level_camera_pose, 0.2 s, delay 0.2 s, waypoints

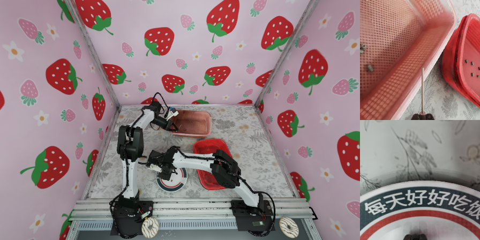R -89 857 295, -19 98 5, 27 0 96, 6. L -25 758 544, 80 59 -6, 41 -62 -66, 4. Camera 878, 0 77 63, 100 0 0
R478714324481598505527500596006 L494690386580559494541438434004

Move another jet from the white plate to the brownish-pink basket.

R480701330478597512545499589002 L494690386580559494541438434000
